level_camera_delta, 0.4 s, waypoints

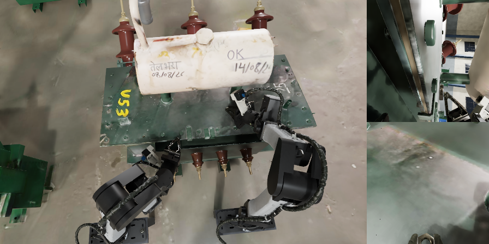R 179 785 382, -60 53 60, 74 10 66, 15. L -37 795 230, 30 21 93, 7 -98 20, 72. Camera 803, -1 92 38, 100 1 0

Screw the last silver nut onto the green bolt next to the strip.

R463468434501476509495 L500500500500500500499
